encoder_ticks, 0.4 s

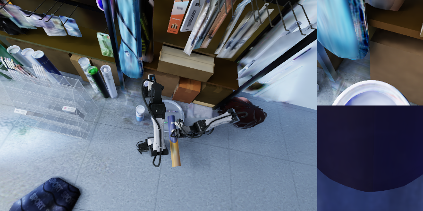R joints 89 54 31 -28 3 98, 9 39 117, 5 63 -77, -14 -76 -63, 65. L joints -10 70 100 -57 -5 -2, 326 185 444, 89 -7 -44, -8 -100 0, 65. Camera -112 366 1193, 35 -24 -91, -29 -95 14
3064,2667,2402,1730,2077,3159,65,1929,2846,3184,1402,1994,2022,65

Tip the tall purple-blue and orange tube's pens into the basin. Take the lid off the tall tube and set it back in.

2903,2637,2397,1682,1854,3014,45,1929,2846,3184,1402,1994,2022,60
